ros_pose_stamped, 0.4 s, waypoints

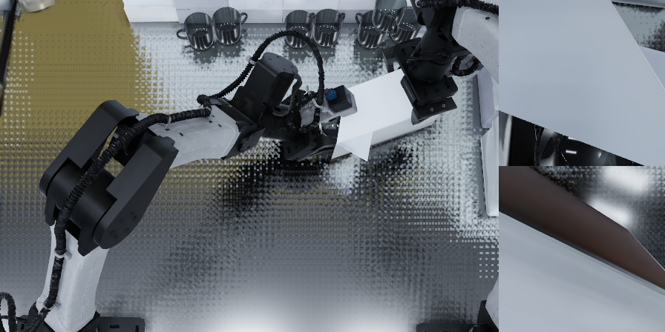R 399 -214 63, -4 8 -100, -94 -35 1, 86. L 348 -90 31, 11 -80 -59, -99 -15 2, 51. Camera -9 16 852, 34 4 -94, 2 -100 -4
right_pose: {position: {x: 0.3990, y: -0.2139, z: 0.0630}, orientation: {x: -0.820, y: 0.570, z: 0.039, w: 0.022}}
right_gripper: {position: 0.0864}
left_pose: {position: {x: 0.3480, y: -0.0904, z: 0.0307}, orientation: {x: 0.679, y: -0.576, z: 0.338, w: 0.303}}
left_gripper: {position: 0.0506}

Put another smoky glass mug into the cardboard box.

right_gripper: {position: 0.0811}
left_pose: {position: {x: 0.3560, y: -0.0919, z: 0.0302}, orientation: {x: 0.689, y: -0.567, z: 0.343, w: 0.293}}
left_gripper: {position: 0.0448}
